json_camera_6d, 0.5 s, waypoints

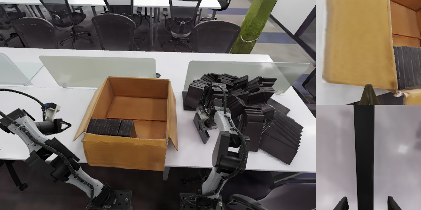R 285 143 919, -7 43 90, 97 -17 16, 49. L -455 105 758, 39 3 92, 90 -21 -38, 0. Camera 890, 1 -63 -78
{"right": {"position": [0.285, 0.143, 0.919], "rotation": [-0.223, -0.888, 0.402, 0.972, -0.172, 0.158], "gripper": 0.049}, "left": {"position": [-0.455, 0.105, 0.758], "rotation": [-0.186, -0.976, 0.112, 0.901, -0.214, -0.378], "gripper": 0.000}}

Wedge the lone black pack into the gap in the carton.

{"right": {"position": [0.283, 0.147, 0.932], "rotation": [-0.220, -0.886, 0.407, 0.973, -0.173, 0.150], "gripper": 0.049}, "left": {"position": [-0.455, 0.105, 0.758], "rotation": [-0.184, -0.976, 0.111, 0.901, -0.213, -0.377], "gripper": 0.000}}
